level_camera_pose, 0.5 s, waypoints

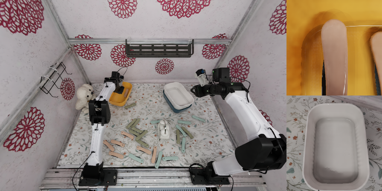R 322 521 484, -26 71 65, 93 1 36, 35. L -207 744 675, -2 87 49, 94 18 -30, 21. Camera 792, 0 77 64, 100 -1 0
R581630371474571565593501536035 L448686419498587549594518470021

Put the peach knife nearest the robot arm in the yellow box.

R581630371475571565593500536035 L445691421496587549594520472000
